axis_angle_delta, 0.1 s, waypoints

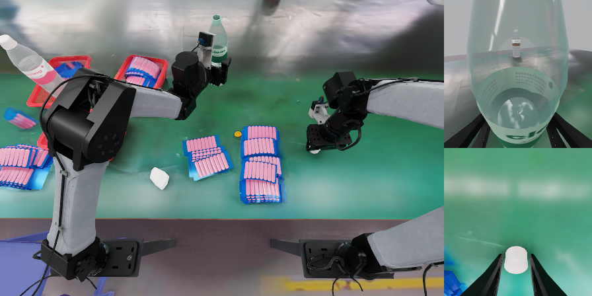R 301 -294 16, -1 -1 -100, 5 -100 1, 43. L 586 12 107, 89 -45 -11, -45 -89 0, 76. Camera 58 -6 553, 41 1 -91, 0 -100 -1

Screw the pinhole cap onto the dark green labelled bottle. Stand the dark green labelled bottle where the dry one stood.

right position: -0.1 0.1 -0.1; rotation: 0.51 0.86 -0.05 0.3; gripper: 0.0
left position: 0.0 0.0 0.0; rotation: -0.31 -0.46 0.83 0.5; gripper: 1.3
